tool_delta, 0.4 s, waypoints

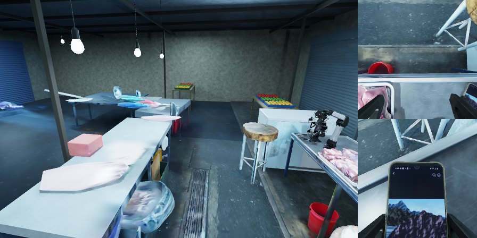R 1776 1023 2285, -44 83 35, 60 -2 80, 76. L 1609 778 2069, -46 88 10, 18 -2 98, 92. Camera 1082, 0 30 95, 100 0 0

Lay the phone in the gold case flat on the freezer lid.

R648593480493497513459
